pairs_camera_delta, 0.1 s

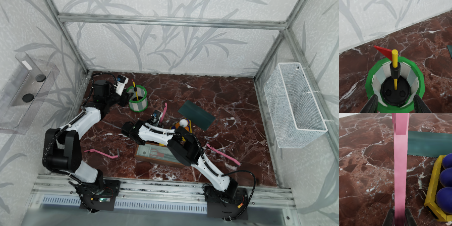R -53 60 1031, 47 -33 82, 84 46 -30, 10. L -218 -108 988, 47 -37 81, 84 47 -27, 44. Camera 972, 0 -51 -86

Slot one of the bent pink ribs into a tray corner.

R: position x=-3 y=-3 z=-4 rotation rx=+2.1 ry=+0.0 rz=+0.0 grip=-10 | L: position x=+0 y=+0 z=+0 rotation rx=+0.0 ry=+0.1 rz=+0.0 grip=-1
